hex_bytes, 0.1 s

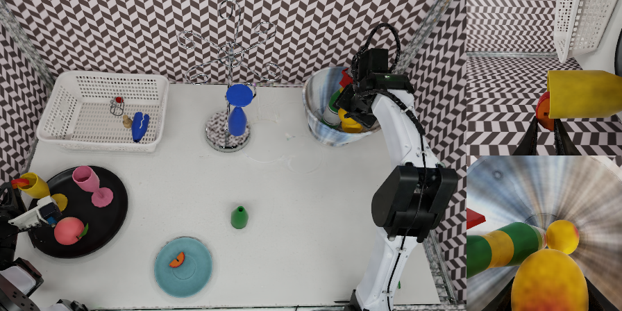R 355 705 542, 15 89 43, 81 14 -58, 68. L -491 695 291, -19 3 98, 3 100 -2, 20. Camera 851, 3 87 49, 100 -3 0

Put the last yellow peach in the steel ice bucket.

7FD7FF80C800800800B4F800800800800800800CDA
